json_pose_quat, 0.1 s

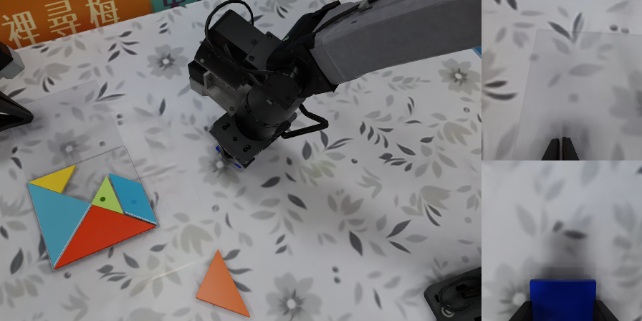R 309 -65 20, 31 17 -94, 47 -89 0, 47. L 466 225 16, 12 -73 -67, -98 -18 1, 4. Camera -77 72 608, 51 -19 -84, -33 -94 1
{"right": {"position": [0.309, -0.065, 0.020], "rotation": [0.044, -0.955, -0.236, -0.174], "gripper": 0.047}, "left": {"position": [0.466, 0.225, 0.016], "rotation": [0.266, 0.703, -0.583, 0.309], "gripper": 0.004}}

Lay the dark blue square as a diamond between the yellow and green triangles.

{"right": {"position": [0.326, -0.031, 0.075], "rotation": [0.074, -0.937, -0.254, -0.227], "gripper": 0.043}, "left": {"position": [0.464, 0.226, 0.012], "rotation": [0.264, 0.707, -0.583, 0.300], "gripper": 0.005}}
